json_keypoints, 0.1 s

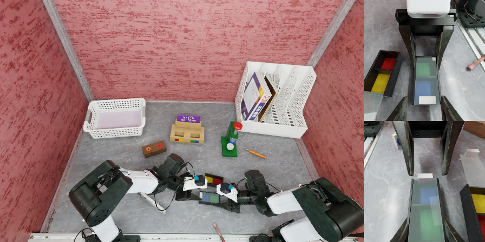R 171 -93 20, 11 86 -50, 99 -13 1, 44. L 185 -18 51, -10 -82 -56, -99 13 -1, 44. Camera -128 71 884, 64 -2 -77, 0 -100 2
{"right": {"points": [158.2, -196.3, 79.5, 140.0, -89.2, 19.6, 203.0, -97.1, 19.9]}, "left": {"points": [197.1, 81.1, 117.6, 153.3, -13.7, 50.4, 216.8, -21.7, 50.7]}}

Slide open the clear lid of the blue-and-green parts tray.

{"right": {"points": [158.1, -196.3, 79.5, 161.4, -91.9, 19.7, 181.5, -94.4, 19.8]}, "left": {"points": [193.3, 77.8, 109.7, 150.6, -17.9, 42.9, 214.4, -25.6, 44.1]}}
